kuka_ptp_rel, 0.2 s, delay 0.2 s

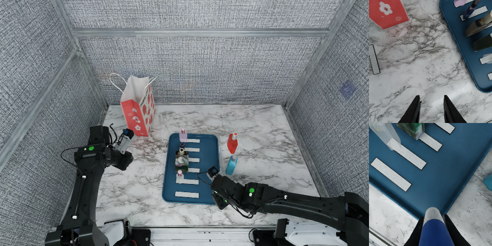R joints 64 71 39 -30 15 26, 165 -68 88, 43 29 -85, 56 -83 0, 25. L joints 11 67 60 -58 17 32, 269 303 184, 44 -22 -87, -43 -90 1, 32. Camera -119 58 896, 63 1 -78, 1 -100 -1

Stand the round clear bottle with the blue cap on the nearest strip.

R: PTP_REL {A1 2.97, A2 8.32, A3 7.14, A4 -1.71, A5 2.49, A6 5.80}
R: GRIP(0.0)
L: GRIP(31.0)
